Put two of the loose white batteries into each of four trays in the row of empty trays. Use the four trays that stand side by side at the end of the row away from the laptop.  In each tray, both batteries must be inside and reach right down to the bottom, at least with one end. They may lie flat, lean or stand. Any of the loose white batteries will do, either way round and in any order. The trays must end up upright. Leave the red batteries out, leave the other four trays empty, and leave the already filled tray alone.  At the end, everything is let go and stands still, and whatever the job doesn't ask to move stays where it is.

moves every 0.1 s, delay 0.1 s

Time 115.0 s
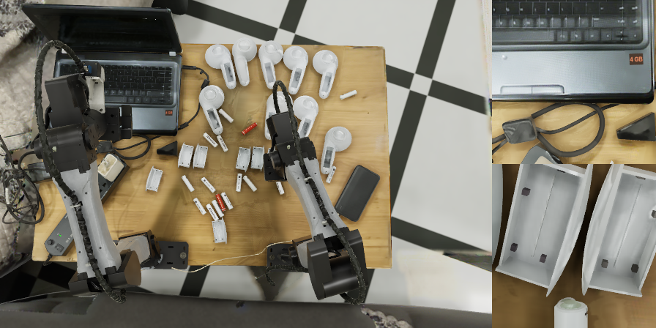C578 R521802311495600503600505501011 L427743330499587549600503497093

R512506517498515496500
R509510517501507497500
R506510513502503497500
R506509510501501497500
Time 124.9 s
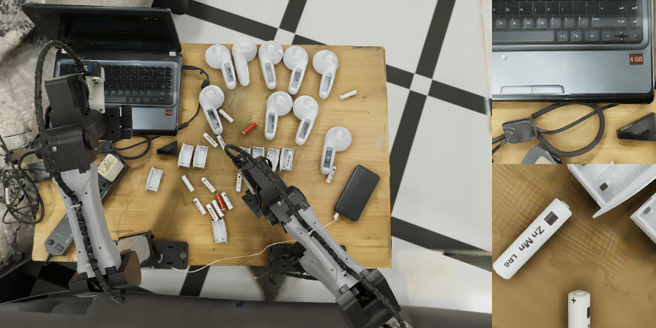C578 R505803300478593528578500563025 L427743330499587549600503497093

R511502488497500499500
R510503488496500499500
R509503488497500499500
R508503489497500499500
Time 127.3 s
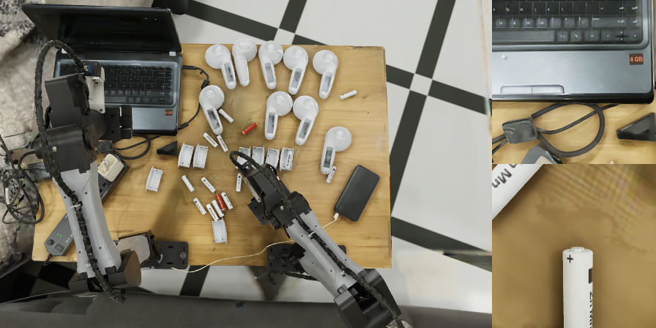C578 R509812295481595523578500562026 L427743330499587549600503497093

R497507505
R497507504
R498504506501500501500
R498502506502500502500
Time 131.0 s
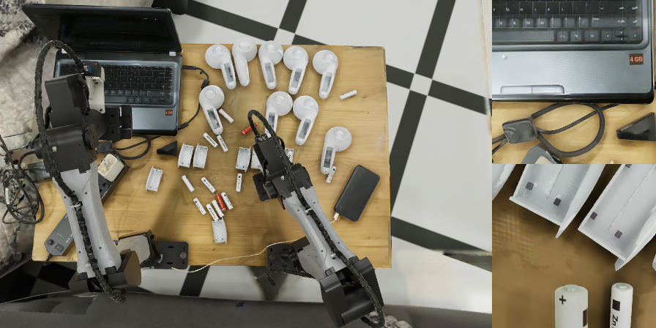C578 R514801304489598517594504534011 L427743330499587549600503497093

R526495521484539495500
R522499520488531496500
R517501518492523497500
R511507511495512497500
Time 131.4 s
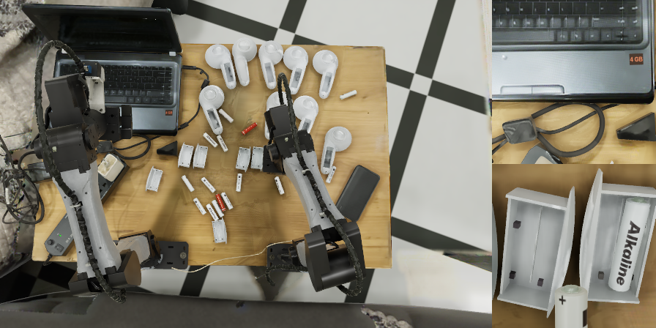C578 R521801315497600504600504492011 L427743330499587549600503497093

R508511509498506498500
R505511504498502498500
R505509500498501498500
R505507496497501497500
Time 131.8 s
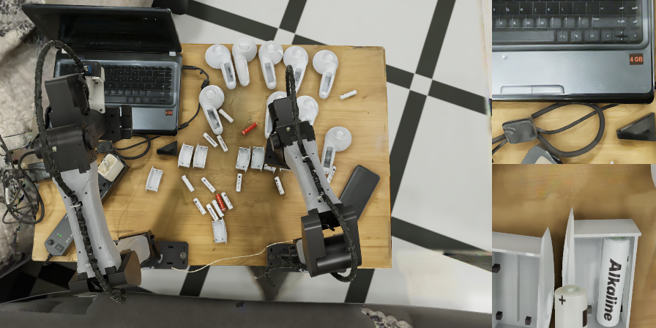C578 R522804318497600502599503485011 L427743330499587549600503497093

R505505495497501497500
R505504495497501497500
R505503495498501498500
R505503495498501497500
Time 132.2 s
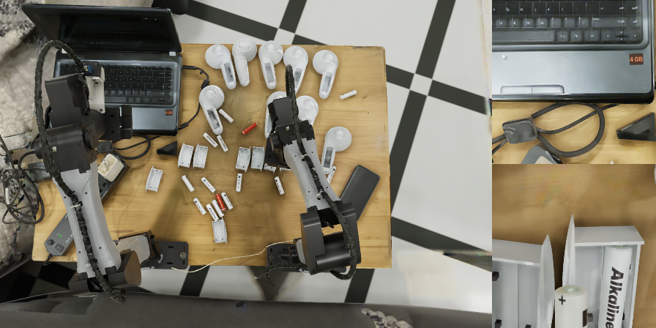C578 R522805318497600501599503485011 L427743330499587549600503497093

R505503494498501497500
R505502495498500498500
R504501496
R503500497
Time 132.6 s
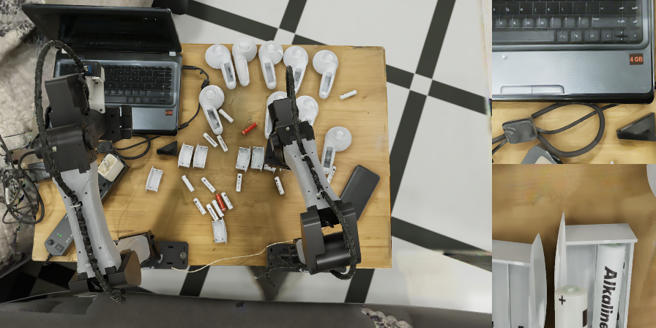C578 R523805318499600501599502484011 L427743330499587549600503497093

R502500497
R501500498
hold
hold
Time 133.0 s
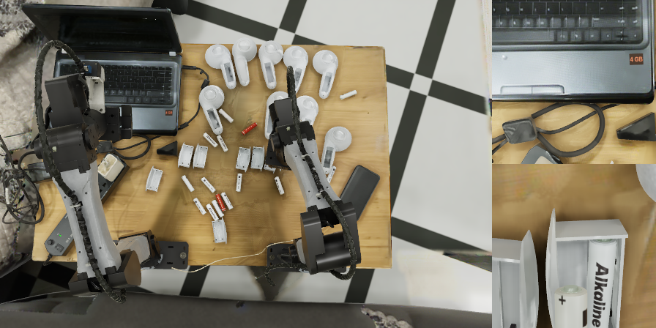C578 R523805317499600500599501484011 L427743330499587549600503497093

hold
hold
hold
R501504502
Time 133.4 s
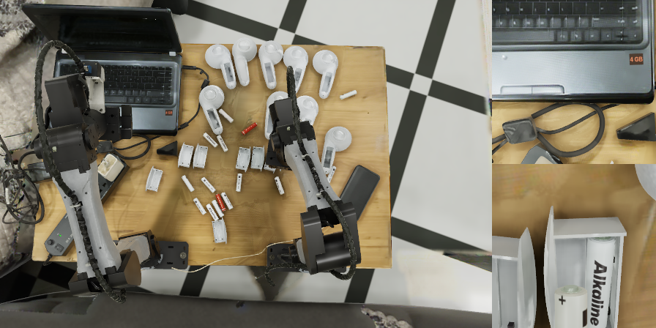C578 R523805317499600500599500485011 L427743330499587549600503497093

R502507503
R502508503
R501508505
R499507508
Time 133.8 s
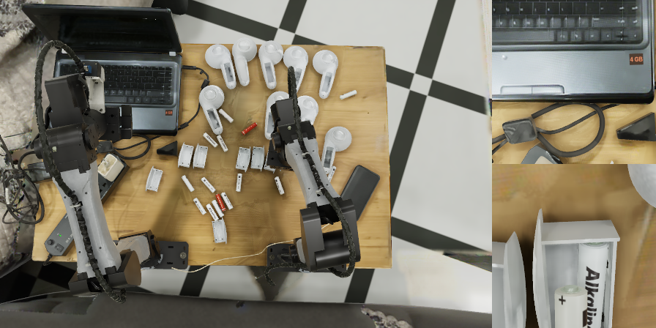C578 R524807317500600498599500484011 L427743330499587549600503497093

R499507509
R499507509
R499507509
R499505507
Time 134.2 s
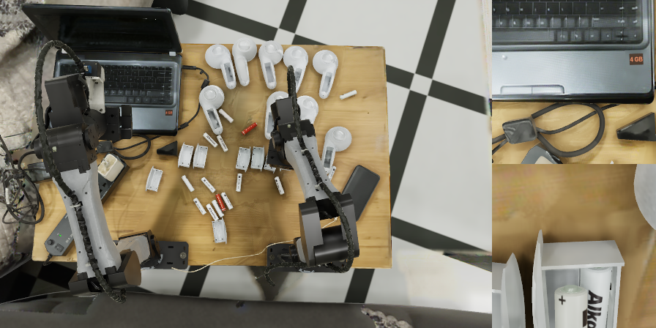C578 R524809318500600498599500485011 L427743330499587549600503497093

R499503505
R499501504
R499501504
R499501504
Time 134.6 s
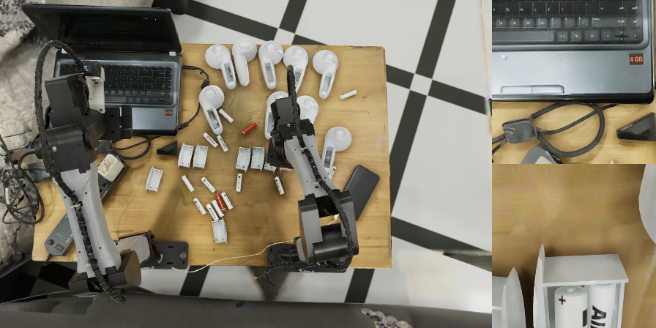C578 R524810319500600498599500485011 L427743330499587549600503497093

R499501503
R499501502
R499500501
hold
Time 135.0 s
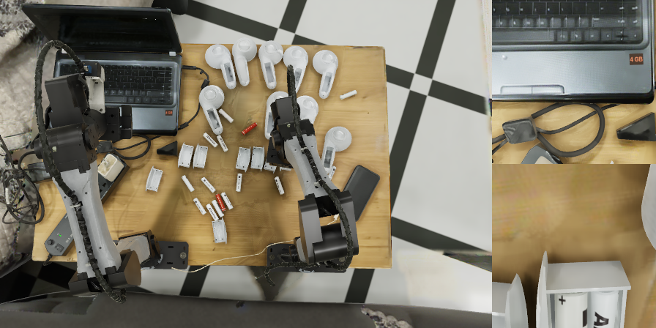C578 R524810319500600499599500485011 L427743330499587549600503497093

hold
R500500500500500500514
R500500501500500500506
hold
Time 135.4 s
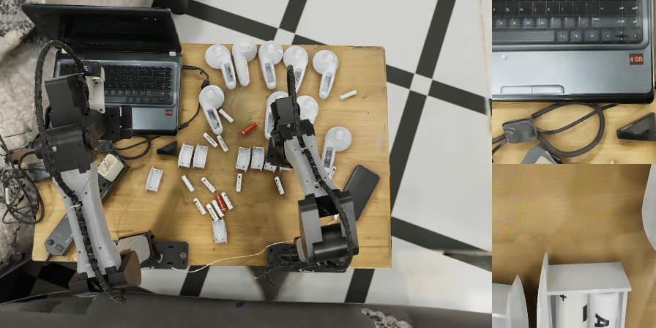C578 R524810320499600500599500485017 L427743330499587549600503497093

hold
hold
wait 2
R500488500500499500500
R500476500501498500500
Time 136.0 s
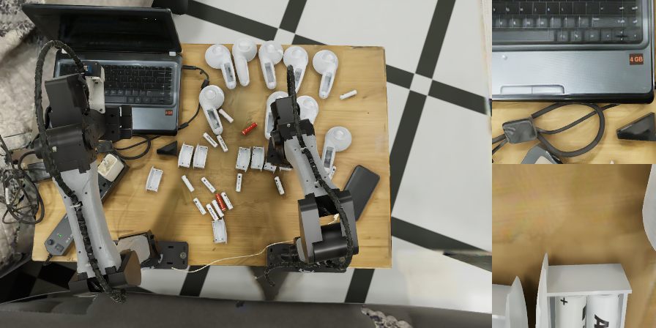C578 R524810319500600499599500485017 L427743330499587549600503497093

R498470491504492500500
R496468482507486500500
R496473467513479500509
R496481457517474499509
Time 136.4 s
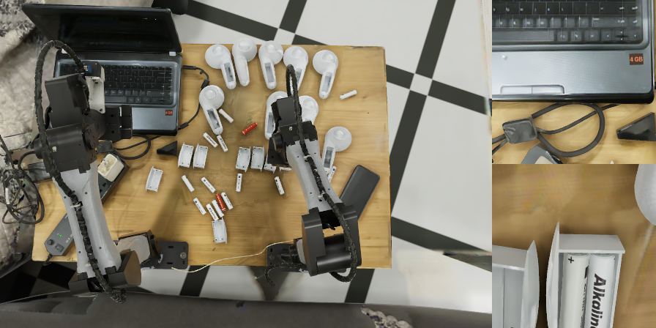C578 R524803318498600505600502492019 L427743330499587549600503497093

R498490450519473499506
R499492453520473499500
R498497466518478500500
R496501477515483500500
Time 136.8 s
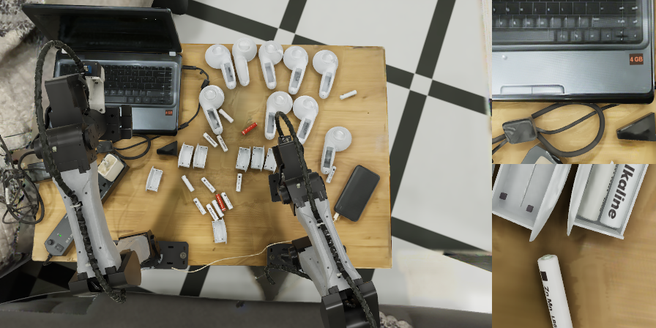C578 R523799302493597525598502518026 L427743330499587549600503497093

R496509492508490500500
R496514501504495500500
R498514505502498500500
R498510506502499500500
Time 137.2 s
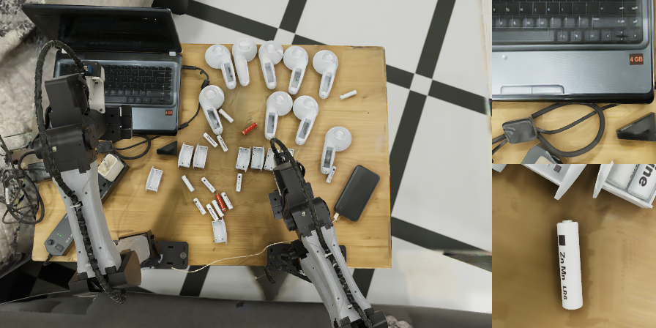C578 R523801297490595531596501528026 L427743330499587549600503497093

R498504505
R498501505503499500500
R498500505503499500500
R498500504
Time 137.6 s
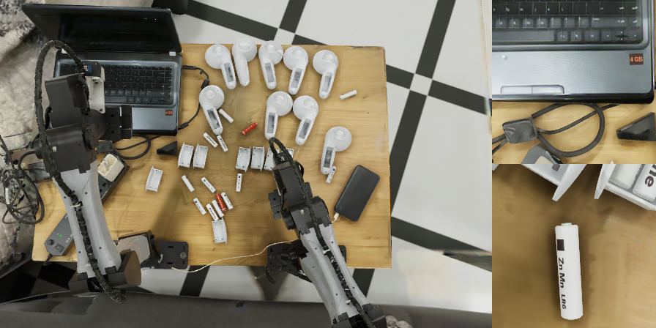C578 R523804297490595530596501528026 L427743330499587549600503497093

R498500503
R498500503
R499499503
R499499502
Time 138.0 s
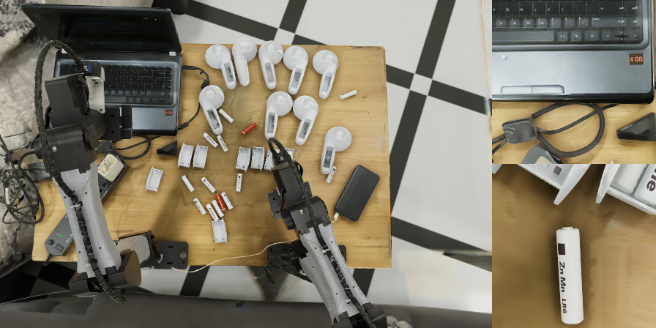C578 R523804298490595531596500529026 L427743330499587549600503497093

R499499502
hold
hold
hold
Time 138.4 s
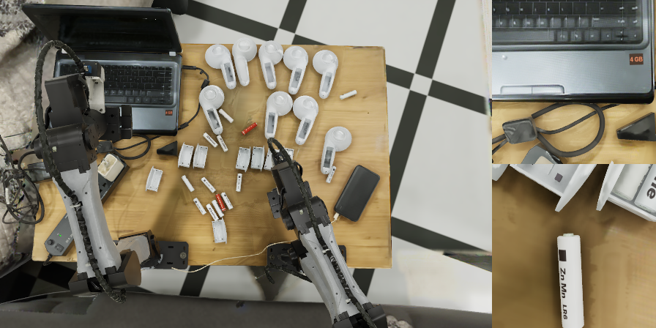C578 R522804298490594532596500529026 L427743330499587549600503497093

hold
R499508503500499501500
R498514506500497501500
R498518508500496502500
R497515509500496502500
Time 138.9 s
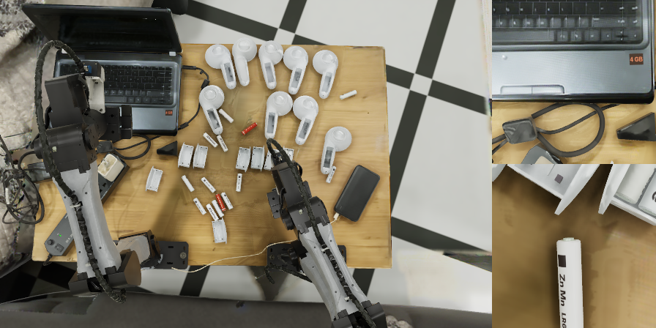C578 R522806298490594532595500530026 L427743330499587549600503497093

R495511509501497503500
R494508508502497503500
R494507507501498503500
R495508506
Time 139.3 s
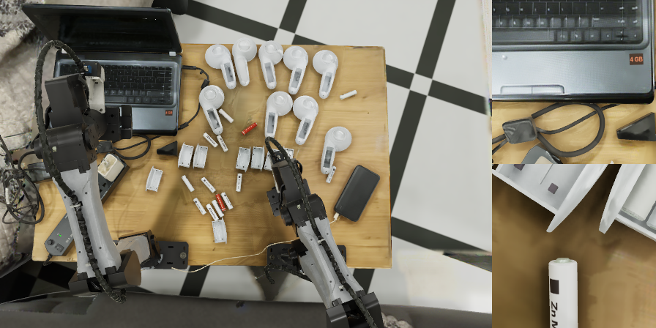C578 R522811300490594532595499532026 L427743330499587549600503497093

R495507505
R496507504
R496506504501499502500
R496503503
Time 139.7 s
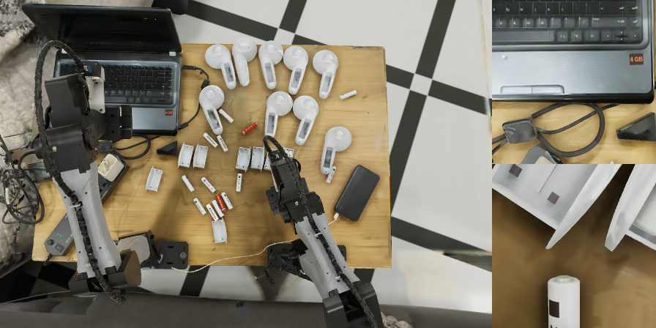C578 R522814301490595531594499533026 L427743330499587549600503497093

R497501502
R498500501
hold
R498501500
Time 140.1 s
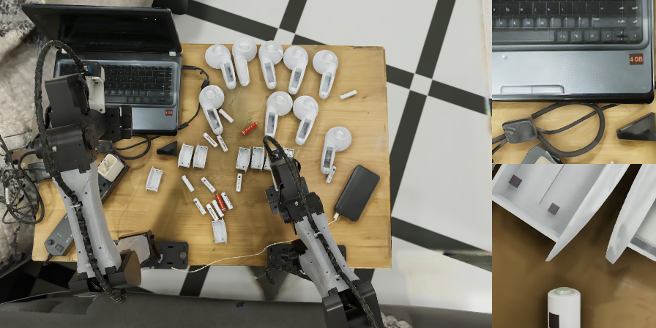C578 R522814302490594532594499533026 L427743330499587549600503497093

R498501499
R498501499
hold
hold
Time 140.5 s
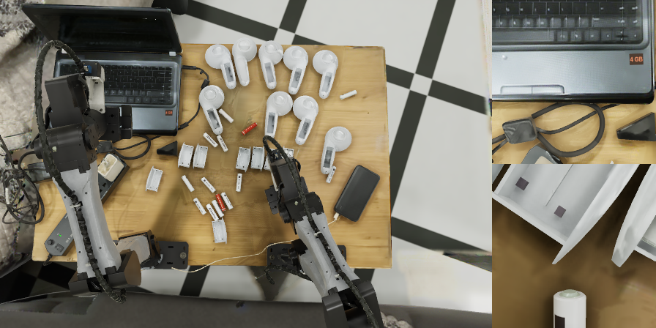C578 R521814302489594532594500534026 L427743330499587549600503497093

hold
hold
hold
R501500500500501499487
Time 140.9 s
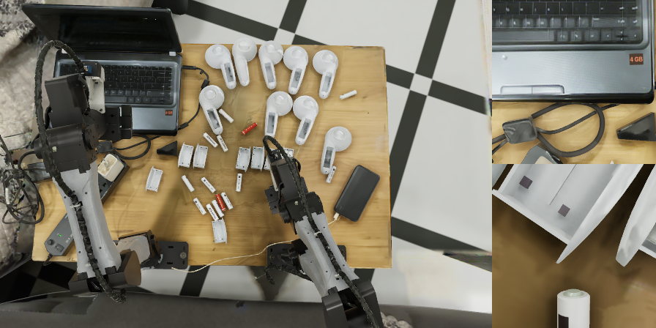C578 R521814302488594531594500534026 L427743330499587549600503497093

R501500500500501499487
R500500500500501499492
hold
hold
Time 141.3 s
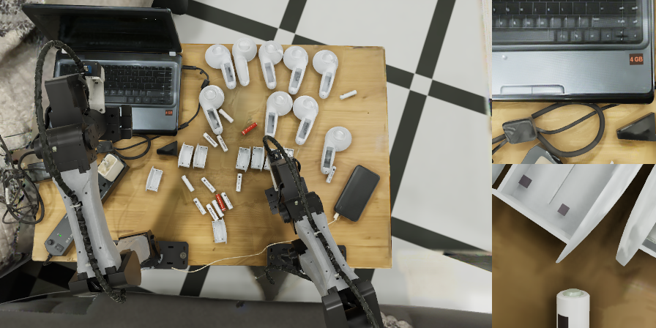C578 R521814302488594531594501534013 L427743330499587549600503497093

hold
R501499500500500500494
R501499500500500500494
hold
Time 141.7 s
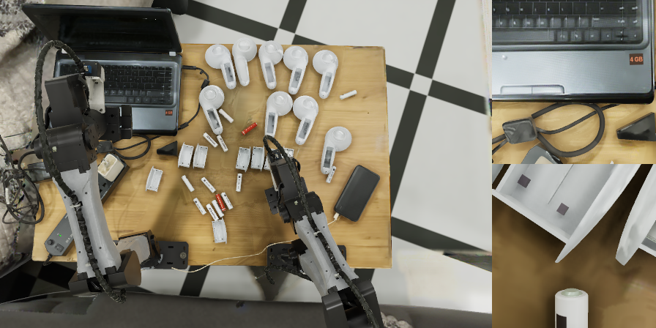C578 R521814302488594531594501533011 L427743330499587549600503497093

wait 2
R501493498
R501487496
R502478494499501500500
R503471494499502500500
